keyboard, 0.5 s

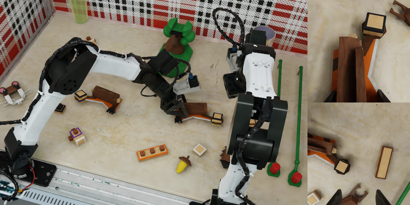R 256 799 704, -2 94 35, 98 -5 19, 43. L 111 928 738, 68 71 -19, -6 -21 -98, 53. Camera 952, 0 77 64, 100 0 0

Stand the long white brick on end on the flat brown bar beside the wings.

L> a50 r49 w25 k1 q4 j2
